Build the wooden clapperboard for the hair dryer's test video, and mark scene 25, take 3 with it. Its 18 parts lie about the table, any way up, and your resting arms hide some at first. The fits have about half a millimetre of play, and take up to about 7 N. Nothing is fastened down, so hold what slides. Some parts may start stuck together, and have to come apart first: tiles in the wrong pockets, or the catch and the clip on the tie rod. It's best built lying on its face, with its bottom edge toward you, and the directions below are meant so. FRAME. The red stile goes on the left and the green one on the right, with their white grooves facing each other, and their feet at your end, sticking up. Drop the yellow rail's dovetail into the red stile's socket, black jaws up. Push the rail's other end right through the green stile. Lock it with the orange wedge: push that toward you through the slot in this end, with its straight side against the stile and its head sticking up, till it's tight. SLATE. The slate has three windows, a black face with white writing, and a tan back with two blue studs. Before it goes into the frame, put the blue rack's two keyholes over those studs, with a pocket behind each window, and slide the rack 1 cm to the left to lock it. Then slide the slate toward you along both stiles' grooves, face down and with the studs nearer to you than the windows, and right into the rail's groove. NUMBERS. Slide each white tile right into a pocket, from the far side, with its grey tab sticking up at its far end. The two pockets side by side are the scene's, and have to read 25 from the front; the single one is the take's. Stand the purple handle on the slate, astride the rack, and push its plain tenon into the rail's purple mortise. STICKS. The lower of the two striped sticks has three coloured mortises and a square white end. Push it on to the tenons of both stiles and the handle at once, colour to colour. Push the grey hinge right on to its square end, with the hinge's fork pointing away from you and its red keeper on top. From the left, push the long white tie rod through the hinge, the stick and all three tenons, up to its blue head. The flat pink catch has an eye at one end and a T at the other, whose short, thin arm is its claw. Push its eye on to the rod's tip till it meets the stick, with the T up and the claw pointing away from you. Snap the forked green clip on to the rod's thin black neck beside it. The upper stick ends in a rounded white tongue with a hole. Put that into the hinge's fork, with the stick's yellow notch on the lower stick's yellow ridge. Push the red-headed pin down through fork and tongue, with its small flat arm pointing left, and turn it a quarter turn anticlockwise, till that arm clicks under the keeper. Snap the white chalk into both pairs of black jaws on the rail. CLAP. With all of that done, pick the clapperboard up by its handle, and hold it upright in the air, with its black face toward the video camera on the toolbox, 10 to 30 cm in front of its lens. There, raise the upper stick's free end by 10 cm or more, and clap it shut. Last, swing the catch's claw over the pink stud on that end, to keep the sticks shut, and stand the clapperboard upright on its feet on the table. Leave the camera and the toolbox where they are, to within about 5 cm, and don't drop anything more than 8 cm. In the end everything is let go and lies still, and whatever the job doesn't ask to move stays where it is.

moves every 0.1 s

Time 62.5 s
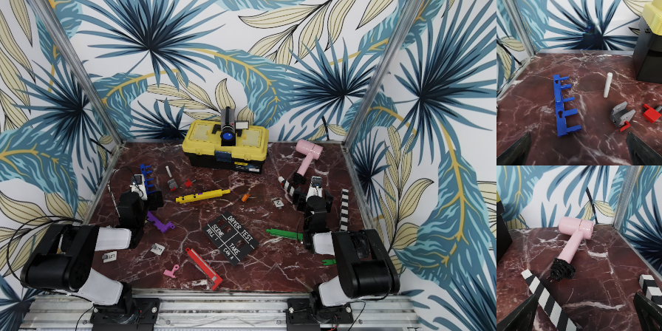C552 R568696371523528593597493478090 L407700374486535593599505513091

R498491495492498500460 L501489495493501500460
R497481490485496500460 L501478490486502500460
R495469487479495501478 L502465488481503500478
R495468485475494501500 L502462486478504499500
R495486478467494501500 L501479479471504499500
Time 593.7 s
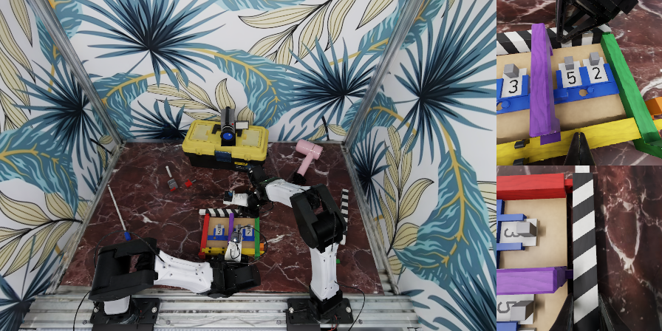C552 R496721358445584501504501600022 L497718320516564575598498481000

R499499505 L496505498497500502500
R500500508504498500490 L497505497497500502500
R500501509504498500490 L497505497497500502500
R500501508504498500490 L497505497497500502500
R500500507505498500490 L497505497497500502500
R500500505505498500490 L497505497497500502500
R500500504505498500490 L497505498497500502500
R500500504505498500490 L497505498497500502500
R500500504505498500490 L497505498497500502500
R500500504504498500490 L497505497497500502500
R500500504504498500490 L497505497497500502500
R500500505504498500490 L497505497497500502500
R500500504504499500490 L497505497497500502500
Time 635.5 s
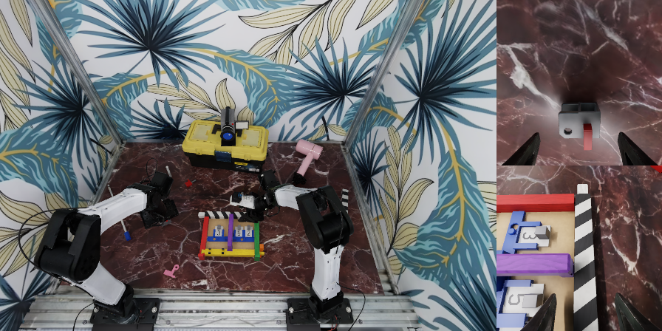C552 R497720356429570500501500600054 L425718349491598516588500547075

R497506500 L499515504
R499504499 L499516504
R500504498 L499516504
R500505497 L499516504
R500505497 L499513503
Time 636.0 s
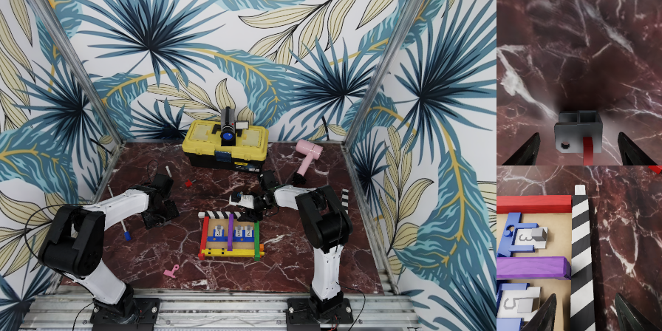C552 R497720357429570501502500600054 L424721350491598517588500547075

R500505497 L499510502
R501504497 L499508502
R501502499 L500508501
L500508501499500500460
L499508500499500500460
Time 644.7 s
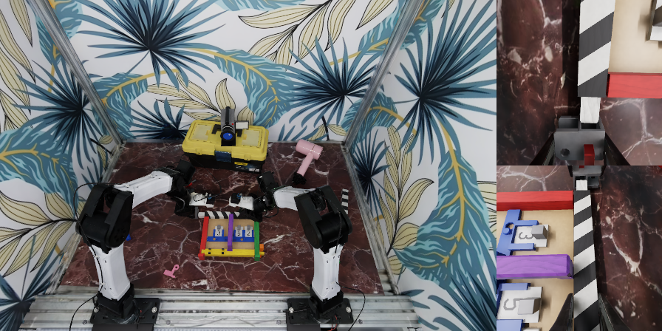C552 R497721356429571501502500600021 L452721358520598500502499400042

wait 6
L500501500
L502501500
L503501500
L504500501
L505500501
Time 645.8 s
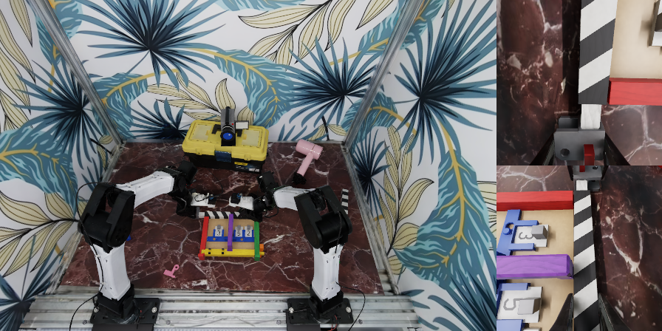C552 R497721356429571501502500600021 L454722358520598500502500400042

L505500500
L504500500
L503500500
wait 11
L503500500
L507500499
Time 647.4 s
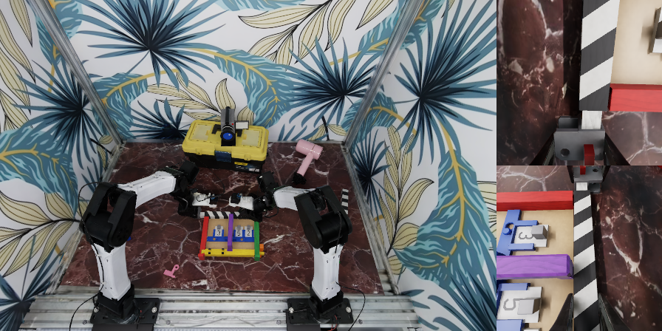C552 R497721356429571501502500600021 L455722359520598500502500400042

L507500500
L508500499
L507500499
L505500499
L508500499
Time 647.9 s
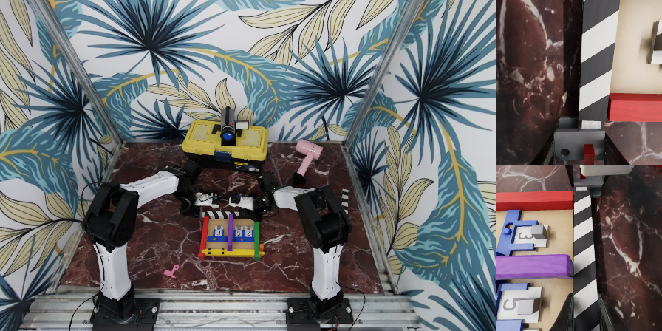C552 R497721356429571501502500600021 L457722359519598500502500400042

L510499499
L511499499
L511500499
L511500500
L511500500500501497490
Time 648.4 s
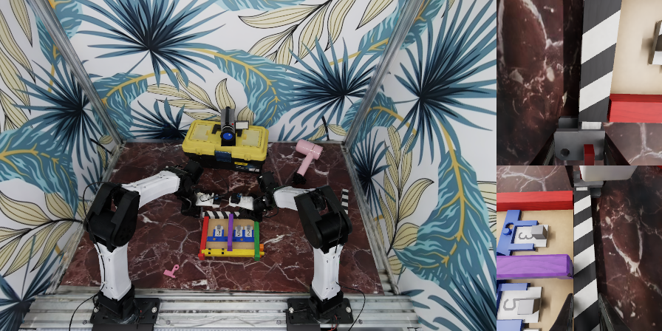C552 R497721356429571501502500600021 L457722359517599500502500400042

L511500500500501497490
L511500499500501497490
L511500499500501497490
L510500500500501496490
L510500500500501496490
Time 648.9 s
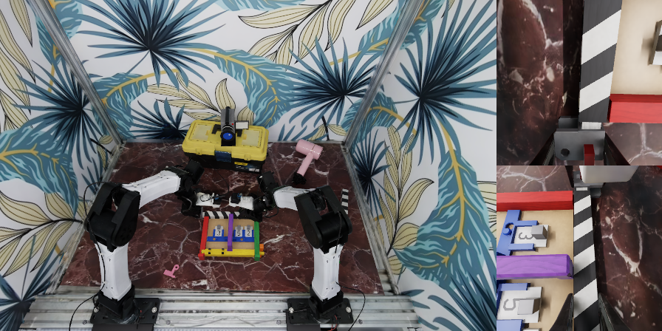C552 R497721356429571501502500600021 L457722359516599500502500400042

L510500500500501496490
L510500500500501496490
L510500500500501496490
L510500500500501496490
L510500500500501496490
L510500500500501496490
L510500500500501496490
L510500500500501496490
L512500500500501496490
L514500500501501496490
L514500500501501498490
L514500500501501500490
L513500500501500499490
L513500499501499498490
R499502499 L512500499501498496490
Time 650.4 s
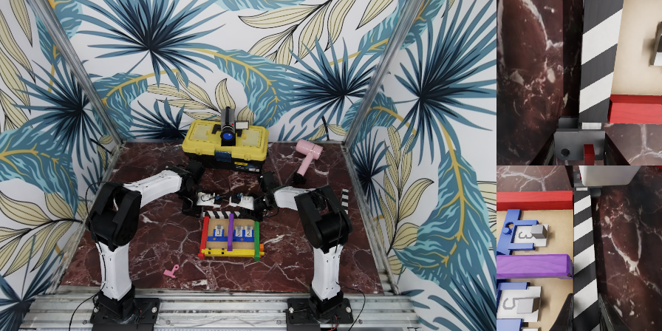C552 R497721356429571502502500600021 L457722359515599500502500400042

R499502499 L512500499501497495490
R499502499 L512500499501498494490
R499502499 L512500499501498493490
L512500499501499492490
L512500499500499491490
R499502499 L512500499500500491490
R499502499 L513500499500502491490
R499502499 L513500499500503491490
L513500499500504491490
R499502499 L513500499500504492490
R499502499 L513500499500505493490
R499502499 L513500499500505494490
R499502499 L513500499500505496490
R499502499 L513500499500504496490
R499502499 L513500499501503497490
R499502499 L512500498501502498490
R499502499 L512500498501501498490
R499502499 L512500498501500497490
R499502499 L512500498501499497490
R499502499 L512500498501498496490
R499502499 L512500498501497495490
R499502499 L512500498501499494490
R499502499 L512500498501501494490
R499502499 L512500498501501494490
R499502499 L512500498501501494490
R499502499 L512500498501501494490
R499502499 L512500498501501494490
R499502499 L512500498501501494490
R499502499 L512500498501501494490
R499502499 L512500498501501494490
R499502499 L512500498501501494490
R499502499 L512500498501501494490
R499502499 L512500498501501494490
R499502499 L512500498501501494490
R499502499 L512500498501501494490
R499502499 L512500498501501494490
R499502499 L503483499501501494490
R499502499 L493466500501501494490
R499502499 L479456500501501494490
R499502499 L465447501501501495490
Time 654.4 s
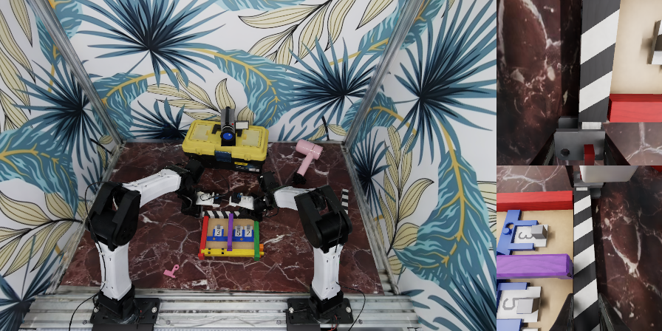C552 R496720356427569501502500600021 L456720359516599499501498400042

R501503499 L462461501502501495490
R505504499500500495490 L461477501502500497490
R510508498500500493490 L461491500502499498490
R511509497499500493490 L462494498
R510508496499500494490 L467496498502498504490
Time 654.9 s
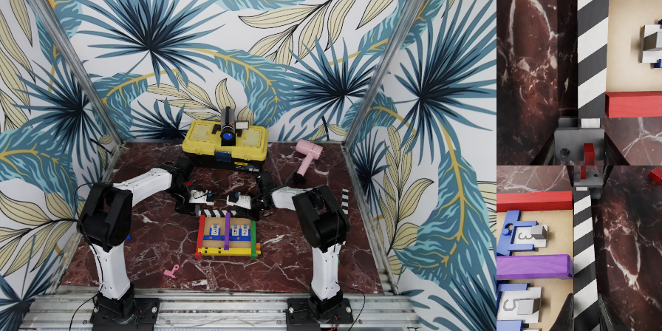C552 R493720357426567501502500600021 L454719359525597498499498400042

R510505496500499495490 L472495499503498506490
R510504496500499495490 L475496499502498507490
R511504496499499495490 L475496499502498507490
R511504496499499496490 L478497498502498507490
R511504496499499496490 L480498498502498507490
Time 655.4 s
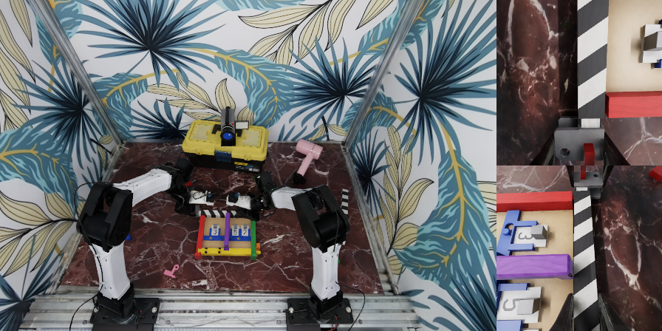C552 R493720357427568502502499600021 L454720359525597498499498400042

R510504496499499496490 L482500498502498507490
R510503496499499496490 L484500498501498507490
R510503496499499496490 L485502499501498507490
R510503496499500496490 L485502500501498507490
R510503496499500496490 L485501500501498506490
